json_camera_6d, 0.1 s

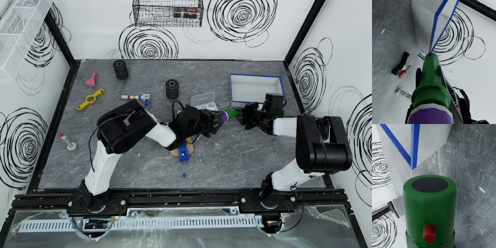R 214 -53 955, -57 -25 79, 11 92 37, 26. L 139 -26 911, 83 -30 47, -4 -87 -49, 38. Camera 860, 3 -53 -85
{"right": {"position": [0.214, -0.053, 0.955], "rotation": [0.818, -0.294, 0.495, 0.107, 0.922, 0.372], "gripper": 0.026}, "left": {"position": [0.139, -0.026, 0.911], "rotation": [-0.559, -0.388, 0.733, -0.036, -0.872, -0.488], "gripper": 0.038}}

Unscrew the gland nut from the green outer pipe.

{"right": {"position": [0.219, -0.054, 0.958], "rotation": [0.831, -0.291, 0.473, 0.111, 0.921, 0.372], "gripper": 0.013}, "left": {"position": [0.138, -0.024, 0.910], "rotation": [-0.557, -0.398, 0.729, -0.028, -0.868, -0.495], "gripper": 0.026}}
